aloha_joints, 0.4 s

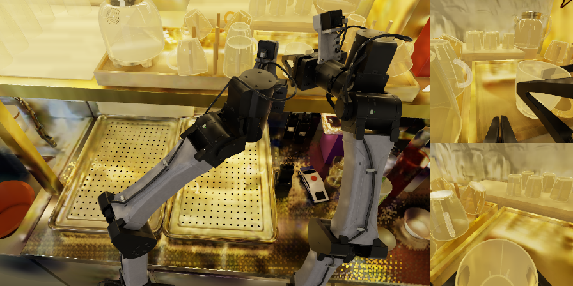R joints 0 97 149 -61 -27 -4, 387 -155 609, 88 45 -15, 45 -89 -3, 60. L joints -56 101 132 -31 -41 -4, 348 -91 587, 97 -26 -1, -26 -96 4, 3. Camera -184 -6 940, 67 4 -74, 7 -100 1
[-0.975, 1.765, 2.296, -0.541, -0.713, -0.068, 0.04, -0.004, 1.696, 2.600, -1.064, -0.471, -0.062, 0.65]

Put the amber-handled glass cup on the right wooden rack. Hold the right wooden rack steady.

[-0.975, 1.800, 2.309, -0.617, -0.711, -0.075, 0.01, 0.004, 1.722, 2.634, -1.092, -0.442, -0.082, 0.59]
